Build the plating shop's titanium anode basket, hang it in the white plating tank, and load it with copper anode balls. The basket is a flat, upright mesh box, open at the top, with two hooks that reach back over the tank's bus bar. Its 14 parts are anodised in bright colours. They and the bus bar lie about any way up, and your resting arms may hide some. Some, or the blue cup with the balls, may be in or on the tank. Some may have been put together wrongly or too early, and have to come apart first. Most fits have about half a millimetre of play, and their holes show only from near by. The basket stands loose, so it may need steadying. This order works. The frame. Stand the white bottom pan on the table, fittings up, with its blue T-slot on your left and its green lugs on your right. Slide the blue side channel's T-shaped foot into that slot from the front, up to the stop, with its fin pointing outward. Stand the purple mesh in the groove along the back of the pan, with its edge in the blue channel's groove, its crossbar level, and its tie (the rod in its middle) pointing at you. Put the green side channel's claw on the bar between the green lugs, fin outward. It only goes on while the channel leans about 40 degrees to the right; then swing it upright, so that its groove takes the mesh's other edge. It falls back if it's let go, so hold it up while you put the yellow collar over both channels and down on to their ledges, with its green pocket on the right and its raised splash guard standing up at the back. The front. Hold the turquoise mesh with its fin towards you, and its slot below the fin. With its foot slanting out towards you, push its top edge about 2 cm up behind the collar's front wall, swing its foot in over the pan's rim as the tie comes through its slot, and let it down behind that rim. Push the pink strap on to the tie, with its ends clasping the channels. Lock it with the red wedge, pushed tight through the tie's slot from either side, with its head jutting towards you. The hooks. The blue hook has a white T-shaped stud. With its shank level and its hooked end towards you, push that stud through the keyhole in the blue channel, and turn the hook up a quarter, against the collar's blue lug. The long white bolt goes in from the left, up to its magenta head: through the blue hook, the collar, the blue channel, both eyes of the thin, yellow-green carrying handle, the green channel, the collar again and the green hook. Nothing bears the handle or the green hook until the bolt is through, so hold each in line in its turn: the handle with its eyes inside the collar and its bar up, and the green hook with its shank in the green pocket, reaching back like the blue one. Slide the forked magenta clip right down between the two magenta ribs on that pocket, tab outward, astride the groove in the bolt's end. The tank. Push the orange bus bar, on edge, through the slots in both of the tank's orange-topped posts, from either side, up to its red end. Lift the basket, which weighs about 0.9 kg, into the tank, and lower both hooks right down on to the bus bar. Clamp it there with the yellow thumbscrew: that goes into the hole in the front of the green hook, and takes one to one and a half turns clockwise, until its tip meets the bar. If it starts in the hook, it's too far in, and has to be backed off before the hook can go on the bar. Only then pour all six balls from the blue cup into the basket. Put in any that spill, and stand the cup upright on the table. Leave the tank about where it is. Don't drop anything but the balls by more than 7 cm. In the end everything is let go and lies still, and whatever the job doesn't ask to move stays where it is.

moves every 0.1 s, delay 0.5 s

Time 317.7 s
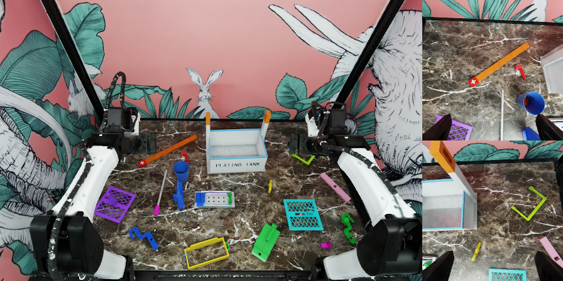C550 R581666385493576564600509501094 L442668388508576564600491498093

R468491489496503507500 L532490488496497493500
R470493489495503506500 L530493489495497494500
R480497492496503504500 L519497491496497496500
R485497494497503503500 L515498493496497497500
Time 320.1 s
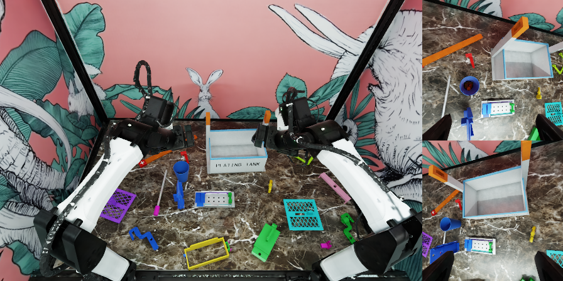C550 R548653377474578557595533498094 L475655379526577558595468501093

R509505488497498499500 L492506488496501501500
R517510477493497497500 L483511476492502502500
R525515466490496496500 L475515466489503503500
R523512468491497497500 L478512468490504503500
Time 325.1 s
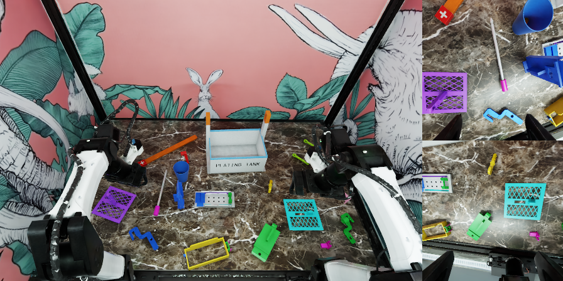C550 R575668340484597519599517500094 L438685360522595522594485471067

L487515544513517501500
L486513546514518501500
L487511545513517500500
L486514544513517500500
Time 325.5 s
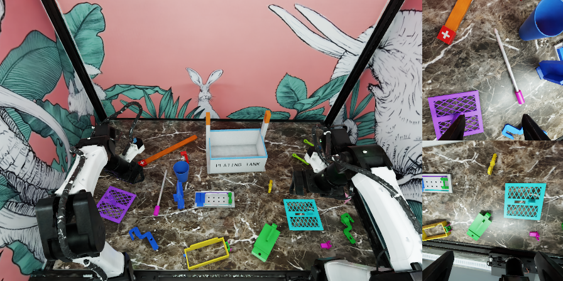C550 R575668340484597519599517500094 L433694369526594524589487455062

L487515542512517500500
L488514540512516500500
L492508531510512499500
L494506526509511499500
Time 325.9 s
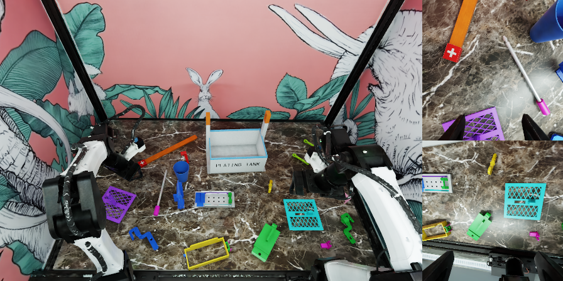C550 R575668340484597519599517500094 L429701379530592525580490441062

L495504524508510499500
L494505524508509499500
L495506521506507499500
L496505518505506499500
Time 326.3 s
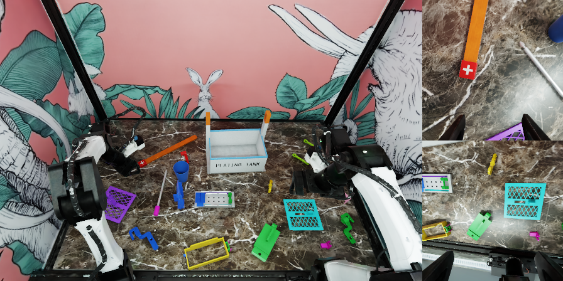C550 R575668340484597519599517500094 L425708389534590527571494430062

L496503517505505498500
L497503516505505498500
L497504514504505498500
L497504515504504498500
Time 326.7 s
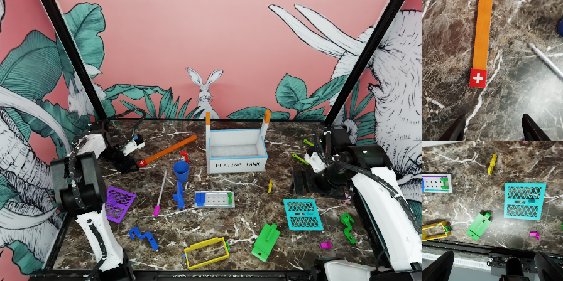C550 R575668340484597519599517500094 L423710393536589528564498424062

L498503513504503498500
L499501510503502498500
L499500508503502498500
L500500508503501498500
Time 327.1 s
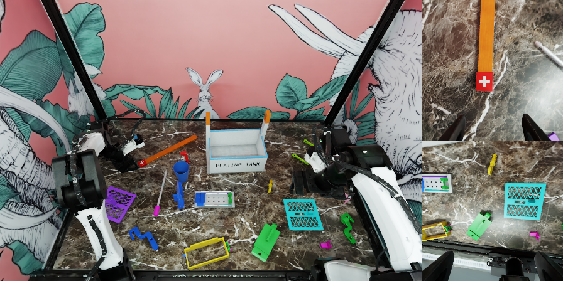C550 R575668340484597519599517500094 L422712396537589528561500420062

L500500508502501498500
L500500508502500498500
L500500507
L500500504
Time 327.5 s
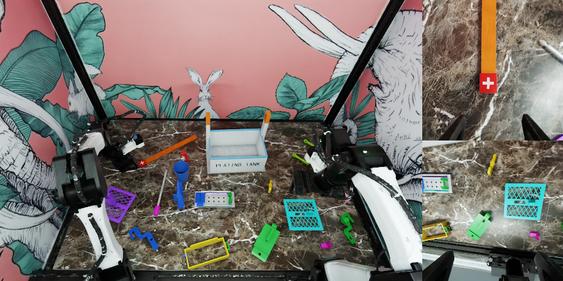C550 R575668340484597519599517500094 L421713398538588528558501419062

L500500502
hold
hold
hold
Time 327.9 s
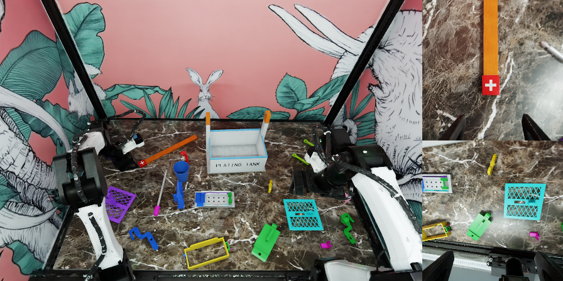C550 R575668340484597519599516500094 L421713399539588529558502418062

hold
L504509504
L508517508
L511522509
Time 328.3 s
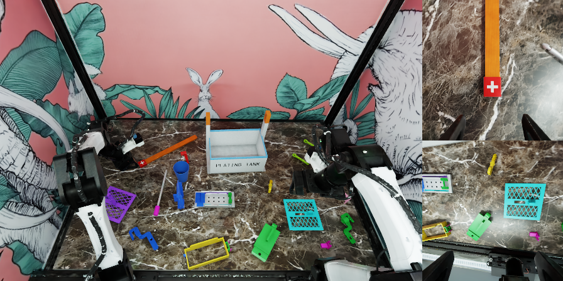C550 R575668340484597519599516500094 L421713400539587530558502418062

L511520508
L512516506
L510515503
L508514501
L507513498
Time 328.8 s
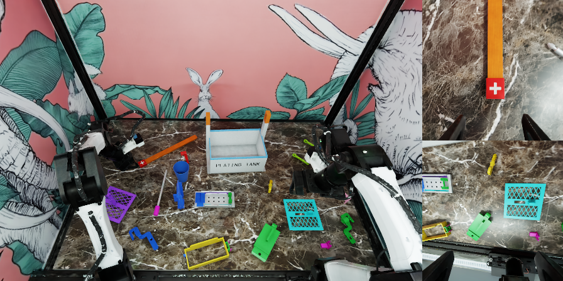C550 R575668340484597519599516500094 L421715401539587531558502419062

L507514497
L508515496
L508516496
L509517496497500500500
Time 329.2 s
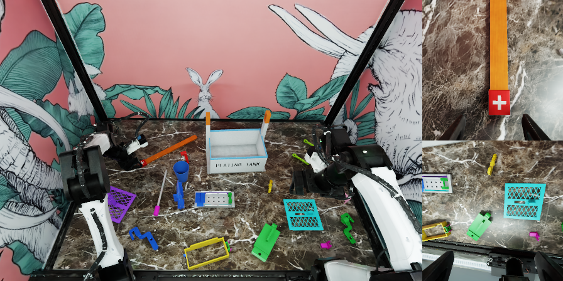C550 R575668340484597519599516500094 L424719404540586532558503418062

L507514496497500501500
L506511495
L505509494
L505508494
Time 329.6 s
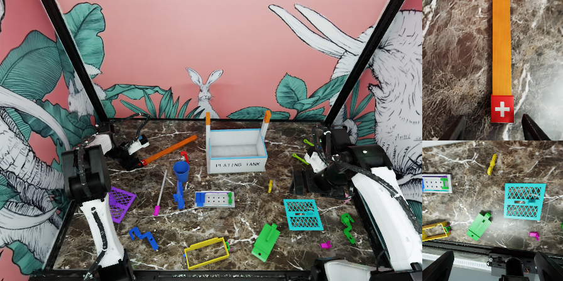C550 R575668340484597519599516500094 L424721406540586532558504419061

L504508493497500501500
L504508493497500501500
L503507494
L501504496
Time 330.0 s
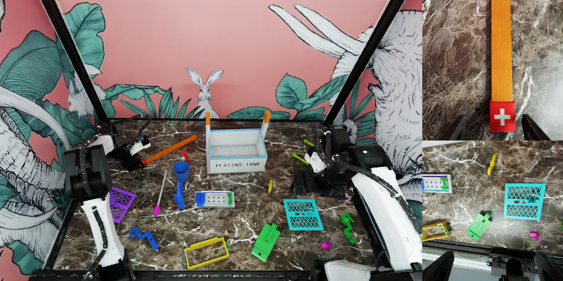C550 R575668340484597519599516500094 L425723406540586532558504418061

L499502498
hold
hold
hold
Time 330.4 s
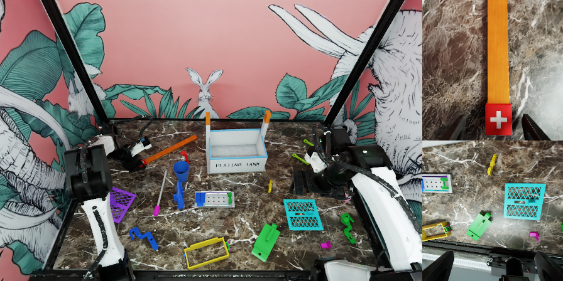C550 R575668340484597519599516500094 L426724405540586531558503418061

hold
L500499500
L500499501
L500498501500500500460
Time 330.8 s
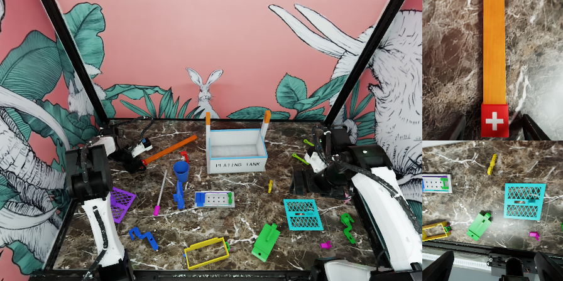C550 R575668340484597519599516500094 L427725404539587530558502418061

L500498501500500500460
L500499501500500500472
L500499501500500500486
L500498501500500500486
L500498501500500500486
hold
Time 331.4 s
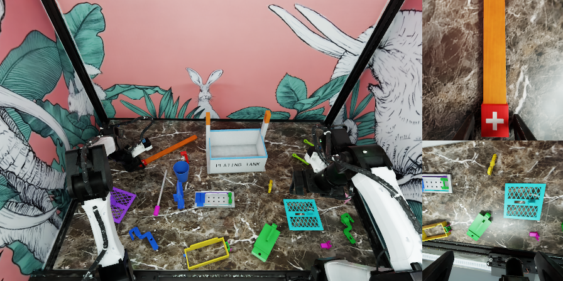C550 R575668340484597519599516500094 L427725404539587530558502418035

hold
hold
hold
hold
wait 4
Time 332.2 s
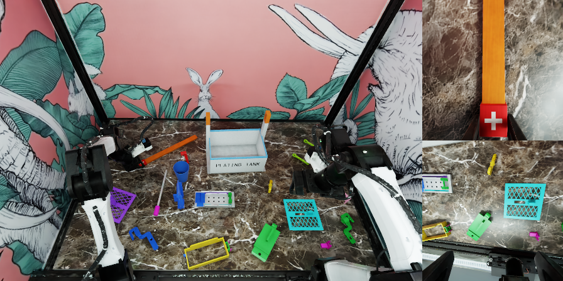C550 R575668340484597519599516500094 L427725404539587530558502418028

R491499513503498499500 L500497502
R483497526506496498500 L500495501
R476496537509494498500 L500492501
R480495534508496499500 L500493501
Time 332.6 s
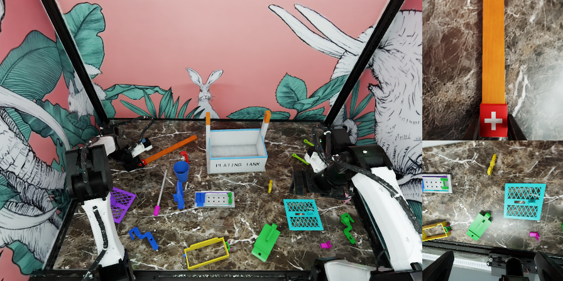C550 R575668340484597519599516500094 L427725404539587529558502418028

R480493536510497499500 L500490502
R479491538512496499500 L501488502
R473491544513494498500 L501486502
R479492537511496499500 L501487502
R479492538511496499500 L500480505505501499490
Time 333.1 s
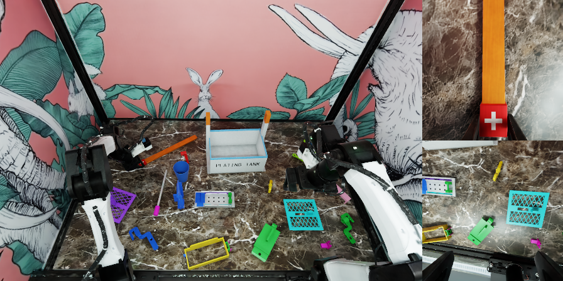C550 R570668345484596521599515505094 L426725404539588529558501418028

R478491540512496499500 L499473509509501499490
R472489545513494499500 L499466512511502499490
R477491537511495499500 L499465512512502499490
R477491537512495499500 L498462517516503500490
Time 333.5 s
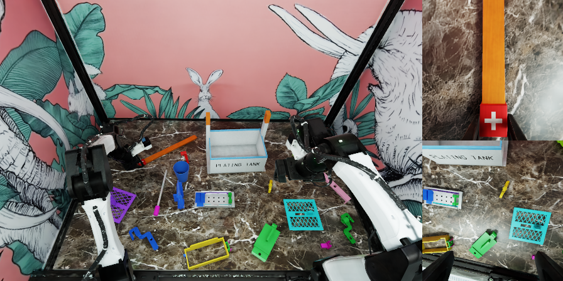C550 R564668355484595528598513512094 L426724404538588528558501419028

R476490539513494498500 L497461522521504500490
R471489545514493498500 L496461526524505500490
R476491538512494499500 L497465522522505499490
R476491538512494499500 L497467520522505499490
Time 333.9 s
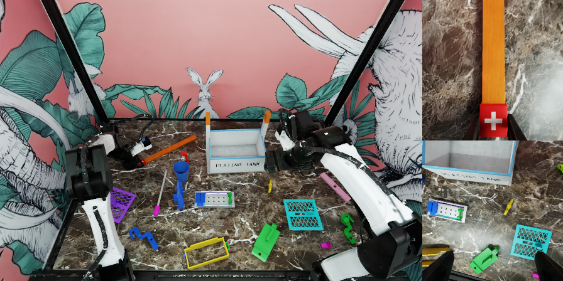C550 R558667364484592535598510518094 L426723404538588528558500419028

R475489539513493498500 L498467519523506499490
R469486546515492498500 L499464521525507499490
R474490537513493499500 L500463520523506498490
R475491537512493499500 L500460521525506499490
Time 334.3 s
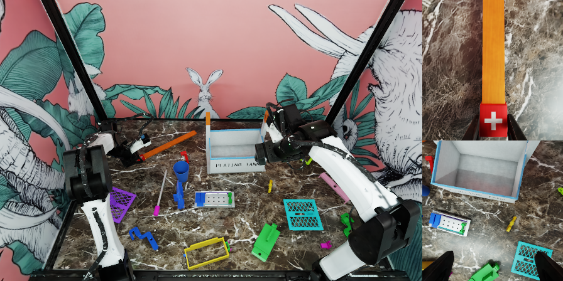C550 R551667374484590541597507523094 L425719408536586535556510418028

R474489539513493498500 L499458521526507499490
R469487546515492498500 L499456521527507500490
R473489537513493499500 L499458520525507499490
R483492524509496499500 L499453520528508501490
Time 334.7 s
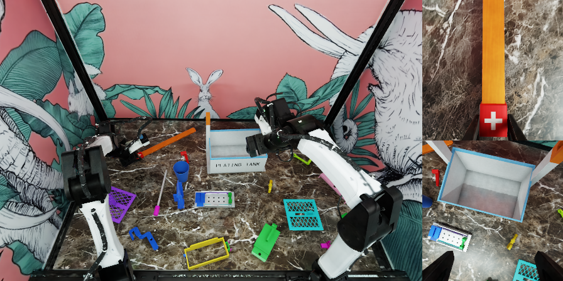C550 R545666384482586548595503530094 L423719411536583543554519418028

R490490513507498500500 L498449521532509502490
R492489510506498501500 L497444521535510504490
R492490509506498501500 L496438522538510505490
R492490509506498501500 L496434521539511506490
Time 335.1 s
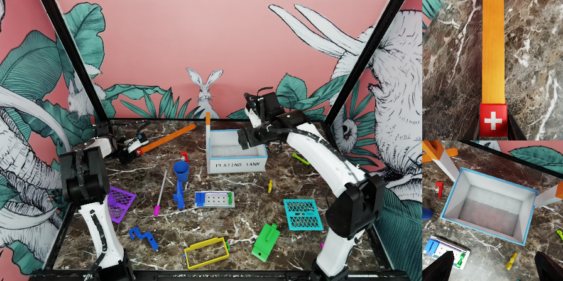C550 R538666394481582554593499536094 L422716414536578552551530419028

R492490508505499501500 L497431518540511507490
R493492507504499501500 L498430515540512509490
R495495505503499501500 L499429511540512510490
R498501503 L499428508540511511490
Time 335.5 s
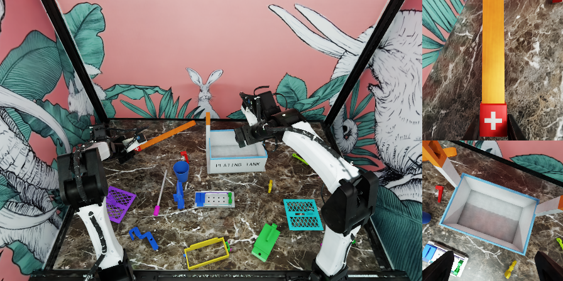C550 R537666396481581555593497537094 L421713417537569562546544423028

R500503501 L500428505539511511490
R500504500 L501429502538510511490
R501504500 L501430499536510512490
R501503499 L502432496534509512490
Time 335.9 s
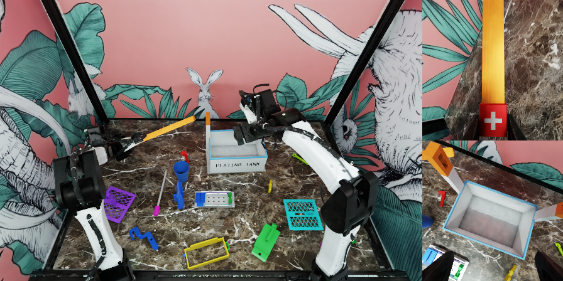C550 R535663398479578558592496538094 L419705420537555574539564433028

R501502499 L502434494533509512490
L503436492532508512490
R501502499 L503438491531508512490
L504440489530507512490
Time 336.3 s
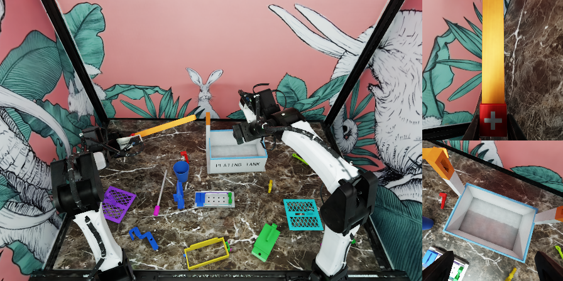C550 R535663399479578559592496539094 L418697421539540583529580448028

R501501499 L504440487530507512490
L505442487529507513490
L505444487529506513490
L504450489525505511490
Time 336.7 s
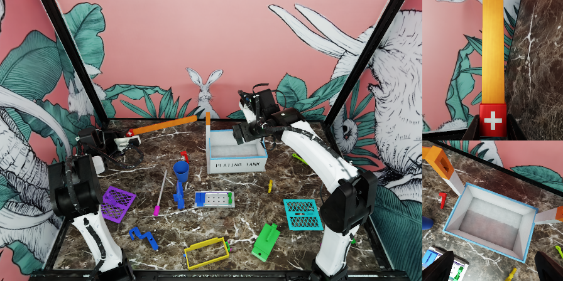C550 R535663399479578559592496539094 L418690420540528587520590462028

L505458493521504509490
L505463497518503507490
L504468500516502506490
L504472501515502505490
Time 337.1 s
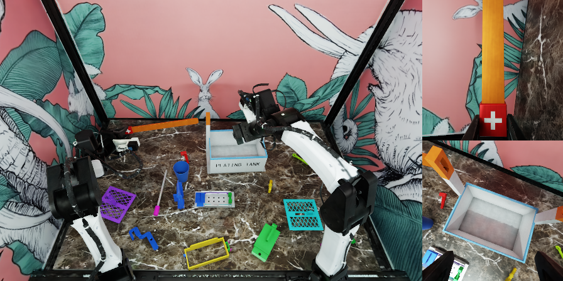C550 R535663399479578559592496539094 L418683418543517589511596476028

L505475503514502505490
L505478504513502505490
L504479503512501504490
L503476502512501504490
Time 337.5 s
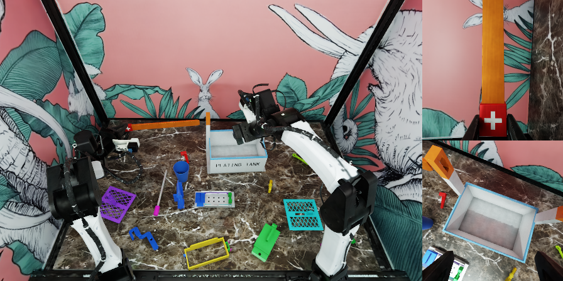C550 R535663399479578559592496539094 L419679418545510589506599486028

L501474501512500504490
L500474501511500503490
L500475501511500503490
L500475501511500503490
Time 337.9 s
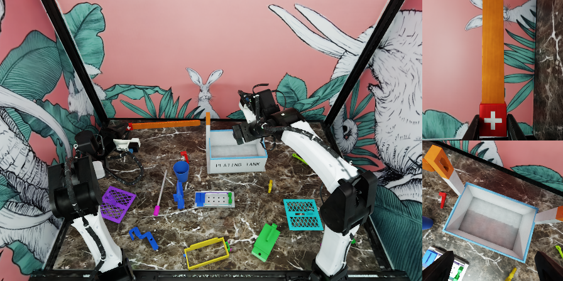C550 R535663399479578559592496539094 L420679419545508589504599489028

L500477501510500503490
L500480501508500502490
L500485500506500501490
L501490499504500500490
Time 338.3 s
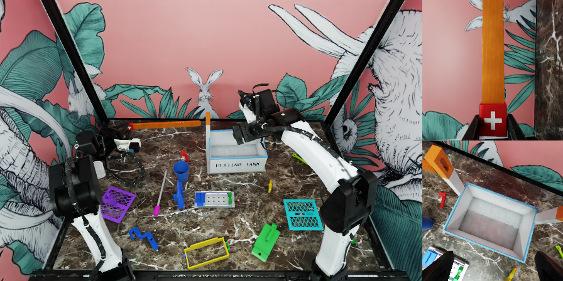C550 R535663399479578559592496539094 L420679419546507589503599490028

L501494499
L501497499
hold
hold
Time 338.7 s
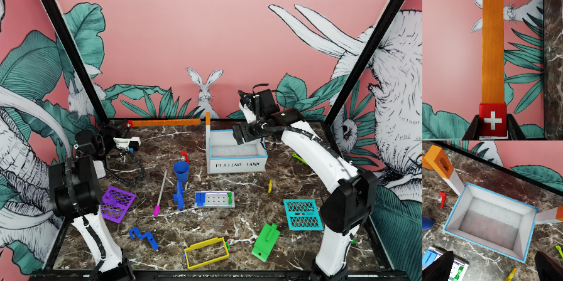C550 R535663399479578559592496539094 L420675420545503589501600497028

hold
L503499499
L505497499501500500490
L508496500
